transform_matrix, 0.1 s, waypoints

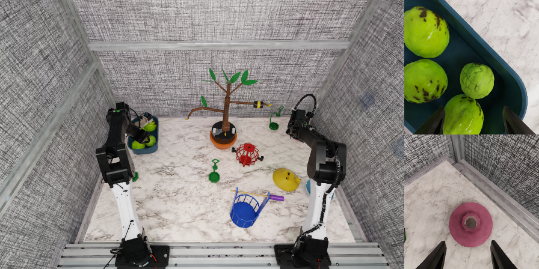R 564 -458 65, 50 -51 -70, -70 -71 2, 55. L 527 384 91, 33 -22 -92, -61 -79 -3, 68. Camera -123 70 887, 64 0 -77, 0 -100 -1
right matrix: 0.508 -0.705 0.495 0.564 -0.484 -0.709 -0.513 -0.458 0.712 0.021 -0.701 0.065; gripper: 0.055
left matrix: 0.721 -0.611 0.326 0.527 -0.570 -0.791 -0.222 0.384 0.394 -0.025 -0.919 0.091; gripper: 0.068

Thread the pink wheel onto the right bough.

right matrix: 0.501 -0.713 0.491 0.562 -0.494 -0.701 -0.514 -0.458 0.710 0.015 -0.704 0.063
left matrix: 0.711 -0.627 0.319 0.531 -0.574 -0.779 -0.251 0.381 0.406 -0.005 -0.914 0.083
